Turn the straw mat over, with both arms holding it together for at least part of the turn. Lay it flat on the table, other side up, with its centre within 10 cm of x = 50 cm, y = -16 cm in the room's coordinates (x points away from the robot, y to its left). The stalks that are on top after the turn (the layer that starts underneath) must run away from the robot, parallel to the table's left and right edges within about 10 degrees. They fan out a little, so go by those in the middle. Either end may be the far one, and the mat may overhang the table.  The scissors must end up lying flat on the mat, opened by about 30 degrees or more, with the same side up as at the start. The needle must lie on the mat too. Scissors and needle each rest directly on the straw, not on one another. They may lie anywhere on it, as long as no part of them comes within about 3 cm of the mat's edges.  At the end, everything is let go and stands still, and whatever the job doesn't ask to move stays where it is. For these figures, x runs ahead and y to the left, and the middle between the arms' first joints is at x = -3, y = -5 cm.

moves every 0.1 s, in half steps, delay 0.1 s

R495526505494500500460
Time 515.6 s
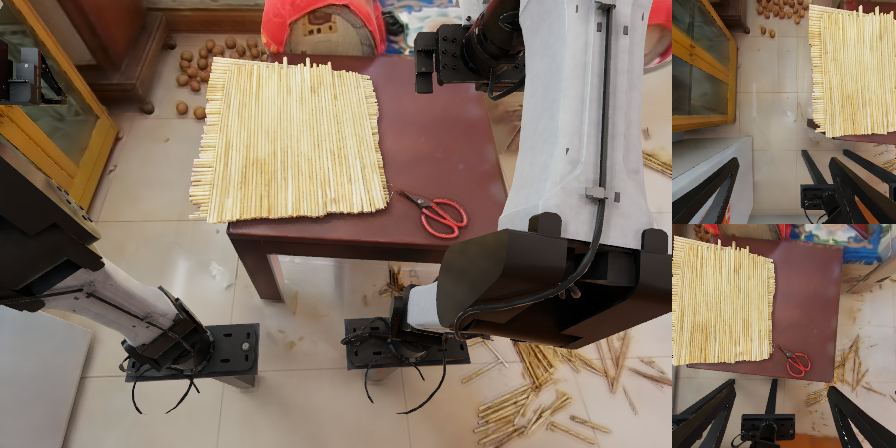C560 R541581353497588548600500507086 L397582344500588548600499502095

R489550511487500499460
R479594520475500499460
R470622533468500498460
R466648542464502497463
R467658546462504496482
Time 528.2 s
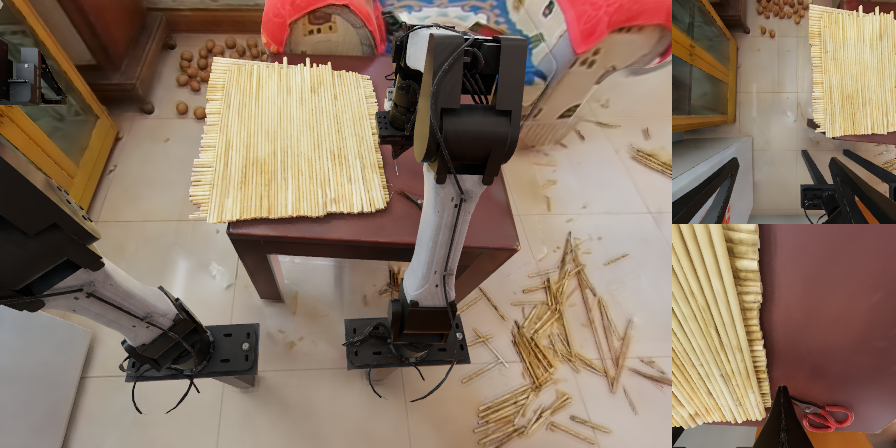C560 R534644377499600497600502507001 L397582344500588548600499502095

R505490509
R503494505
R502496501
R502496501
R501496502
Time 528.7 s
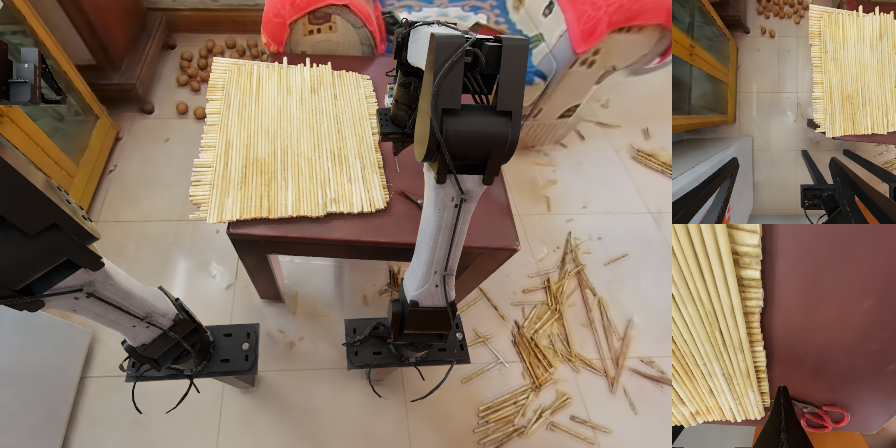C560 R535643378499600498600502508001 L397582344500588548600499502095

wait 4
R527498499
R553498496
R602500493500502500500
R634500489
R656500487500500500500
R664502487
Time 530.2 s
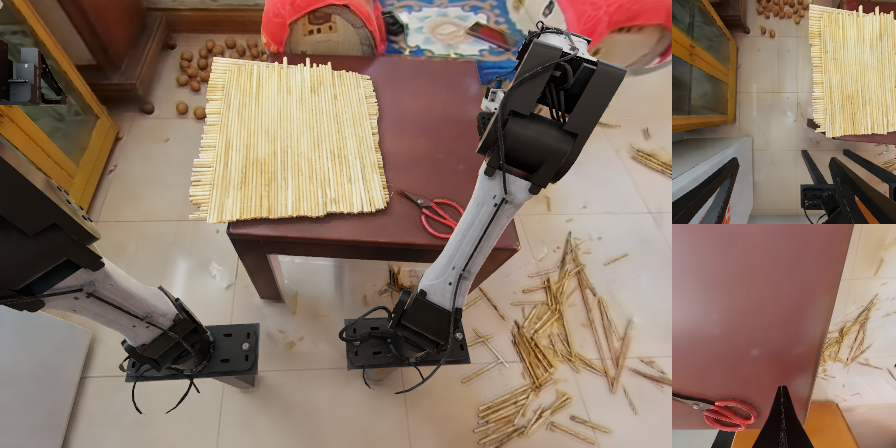C560 R587645373499600500600501499001 L397582344500588548600499502095

R503564503497488503500
R495558505499492502500 L510520499504494484466
R494552502 L518542499506490469466
R492540500 L535568499511484447482
R491534498 L541568499520478437500
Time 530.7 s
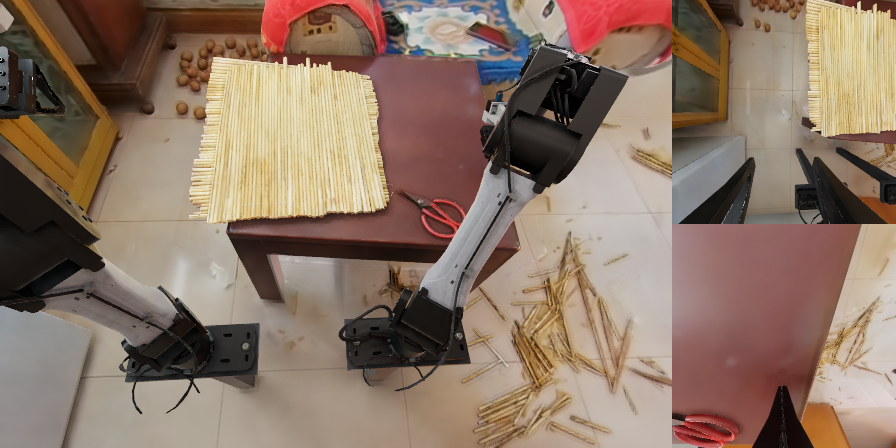C560 R589650374499600500600501502001 L400592343513588546598481507061

R491528498497498503518 L549564503527474433500
R488528495495498503518 L550560509531472430500
R488500493495496503514 L550556516533472429500
R485474492495496503500 L546554518533472429500
R458458468497474503500 L545554519532470427500
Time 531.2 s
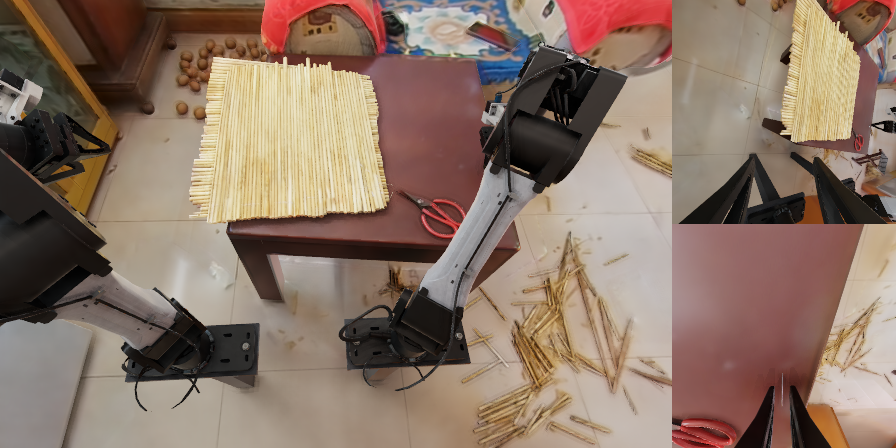C560 R588650373499600499600501504017 L409612341541571558576439522061

R430444447499452502500 L542554518532470427500
R400446423500430500500 L540556518532470427500
R389446420504418499500 L536560517532470425500
R390460424508412498500 L538572517530470426500
R397474424508410498500 L536580517531470430500
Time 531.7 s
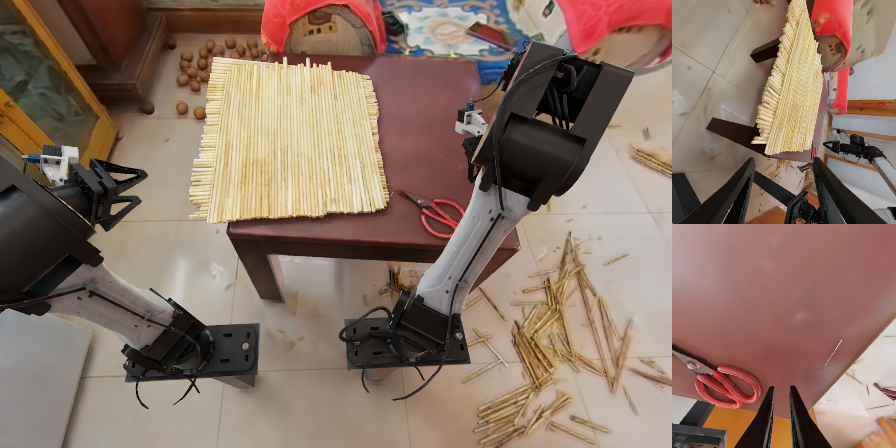C560 R572643359497600496592504539017 L418628341554544571539412525061

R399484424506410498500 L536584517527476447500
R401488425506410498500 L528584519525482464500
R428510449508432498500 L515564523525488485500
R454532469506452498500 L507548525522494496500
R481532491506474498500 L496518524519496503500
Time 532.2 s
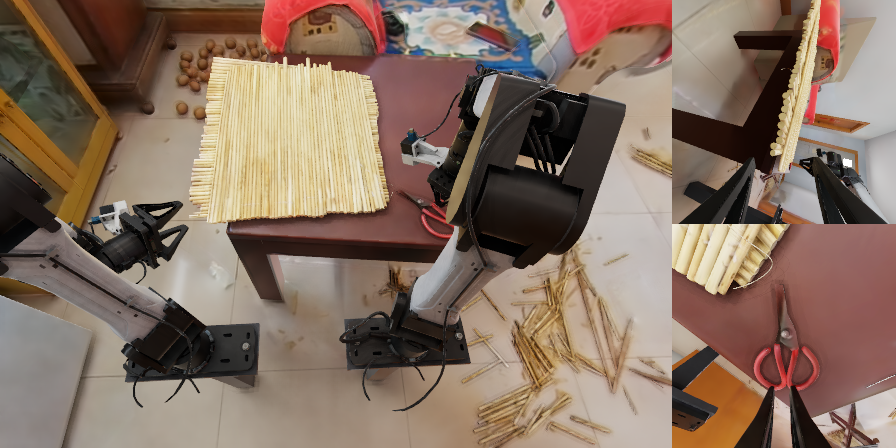C560 R555643346498600496564504577017 L427648341554526580512404524061

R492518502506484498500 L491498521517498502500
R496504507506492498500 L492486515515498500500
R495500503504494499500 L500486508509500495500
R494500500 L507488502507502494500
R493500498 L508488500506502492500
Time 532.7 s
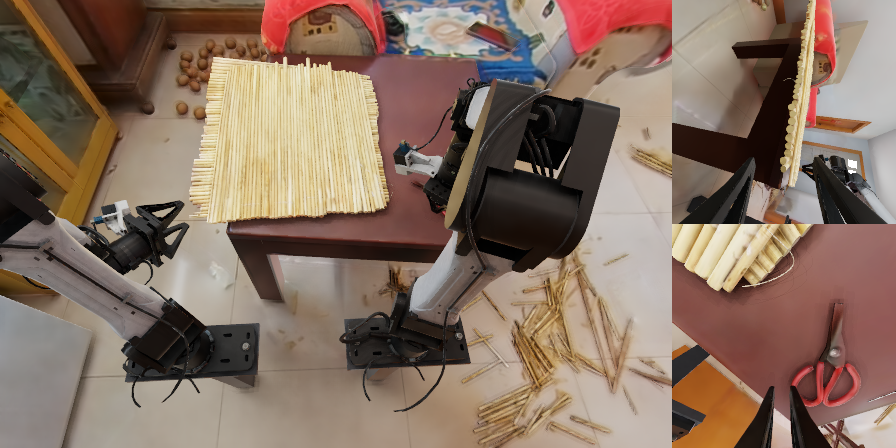C560 R555646347499600498560502580017 L425649343552524582515403519061

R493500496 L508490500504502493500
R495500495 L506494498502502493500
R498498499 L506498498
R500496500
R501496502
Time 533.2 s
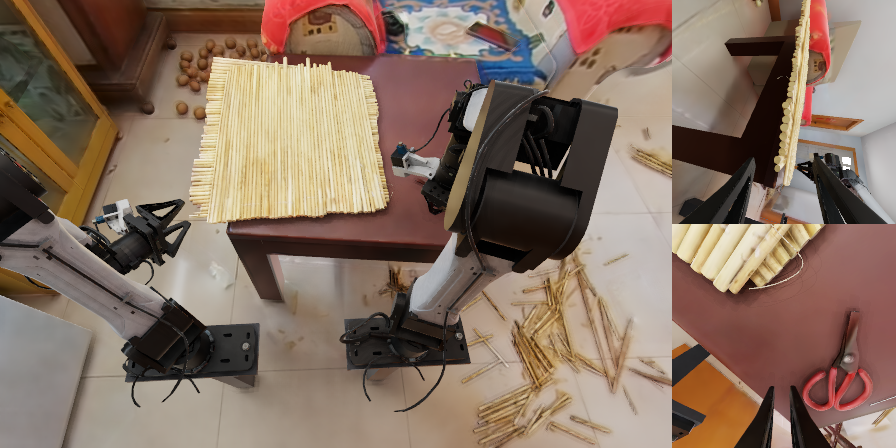C560 R554646347499600498558502581017 L426648343553520582511402517061

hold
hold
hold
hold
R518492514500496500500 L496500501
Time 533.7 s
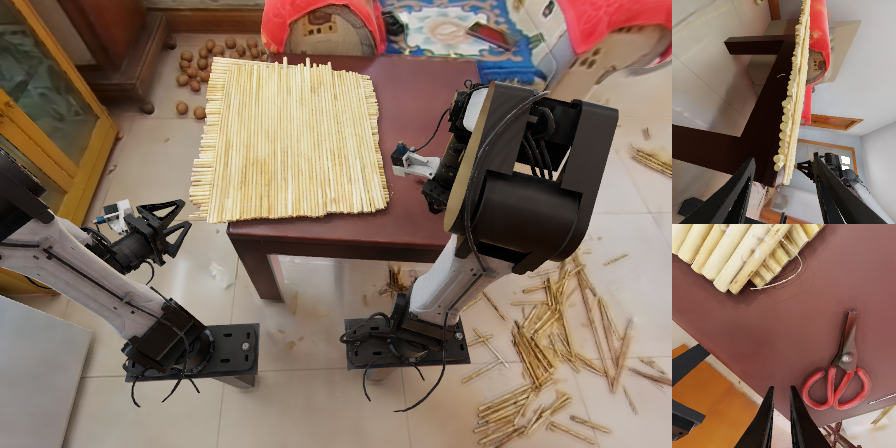C560 R554646347499600498558502581017 L426648343554520582511402517061

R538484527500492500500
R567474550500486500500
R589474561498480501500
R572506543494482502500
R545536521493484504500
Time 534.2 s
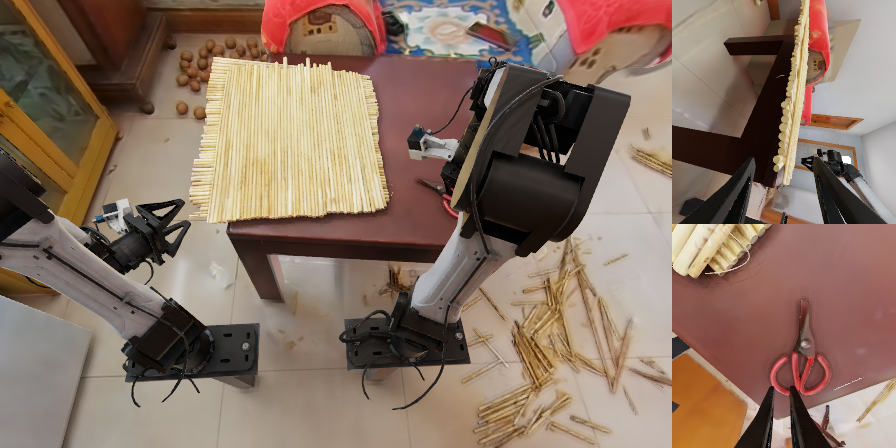C560 R566640357501600502553497585017 L426648343554520582512402516061

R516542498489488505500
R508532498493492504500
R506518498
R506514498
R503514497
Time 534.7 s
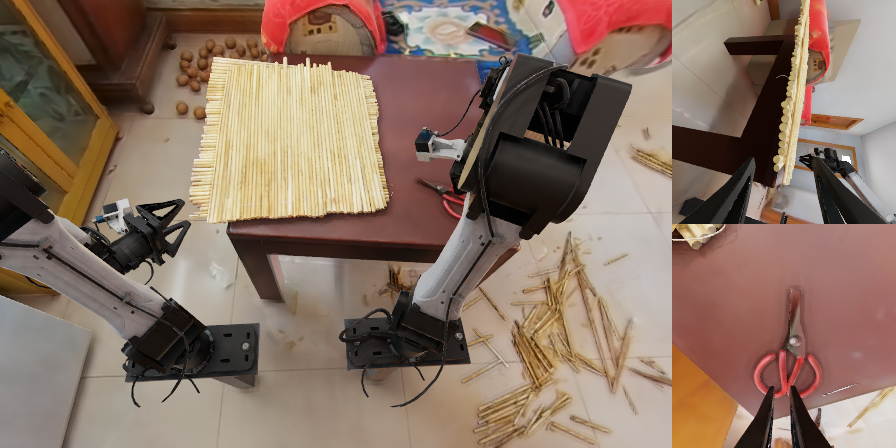C560 R567644358500600500547500588017 L426648343554520582512402517061

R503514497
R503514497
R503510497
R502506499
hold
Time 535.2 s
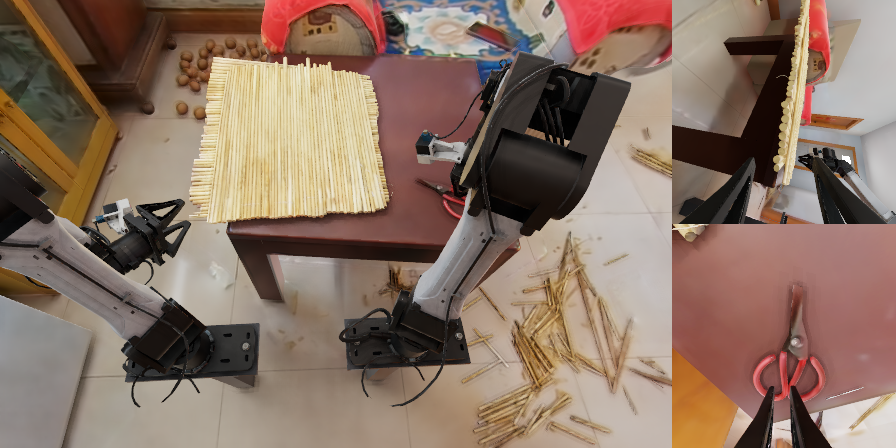C560 R568646357499600498548502588017 L426648343554520582512402517061

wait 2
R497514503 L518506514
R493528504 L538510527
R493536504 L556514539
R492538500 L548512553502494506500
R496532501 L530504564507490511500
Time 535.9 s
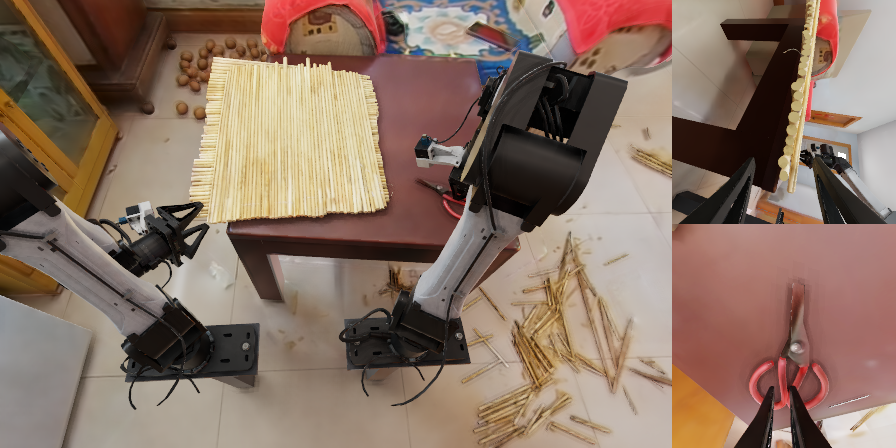C560 R568650357499600497548503588017 L436652344558522578508403521061

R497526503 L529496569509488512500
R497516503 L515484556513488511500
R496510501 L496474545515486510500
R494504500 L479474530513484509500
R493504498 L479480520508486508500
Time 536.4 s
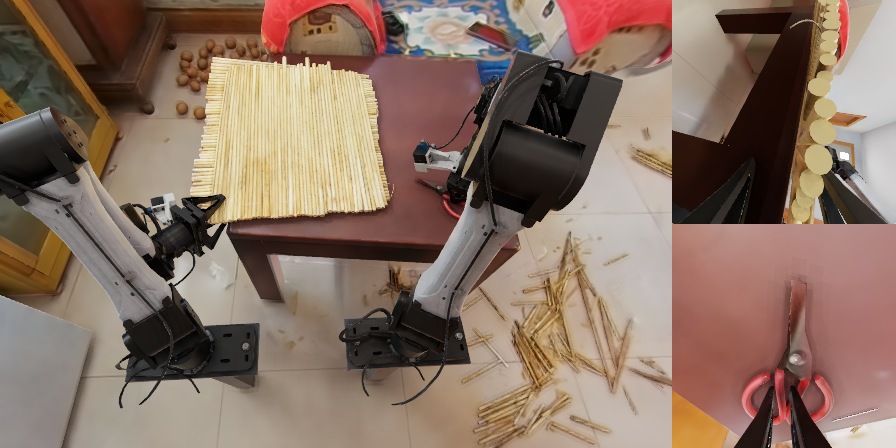C560 R568653358499600498548502588017 L442654351557522579510402519061

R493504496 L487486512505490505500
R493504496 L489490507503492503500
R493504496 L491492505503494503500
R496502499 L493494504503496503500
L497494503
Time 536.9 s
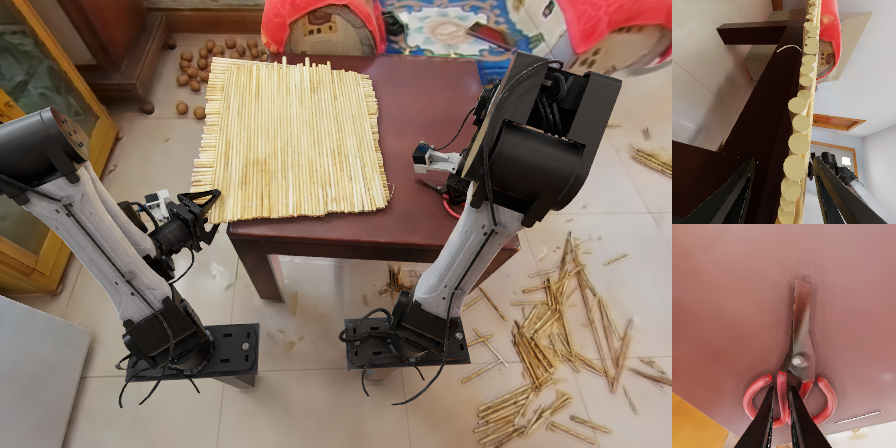C560 R568654357499600498548503588017 L441653353554521581511402519061

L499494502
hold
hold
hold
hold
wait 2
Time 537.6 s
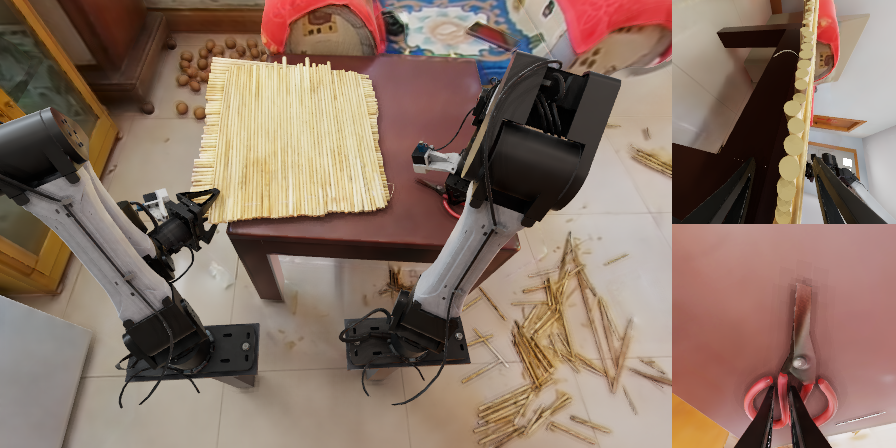C560 R567654357499600498548503588017 L440652353553521582512402518061

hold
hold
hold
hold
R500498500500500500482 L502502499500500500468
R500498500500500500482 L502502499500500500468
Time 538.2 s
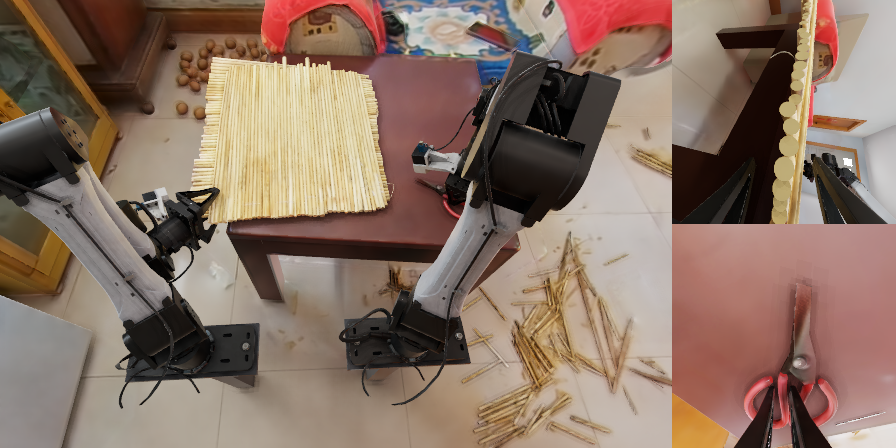C560 R567654357499600498548502588008 L440652353553521582512402517039

R500498500500500500492 L499502498500500500483
R500498500500500500492 L499504498
R500498500500500500492 L499506498
L501506498
R501472498500504500492 L501506498
R503446497500508500492 L501506498
R511442489500534500492 L501506498
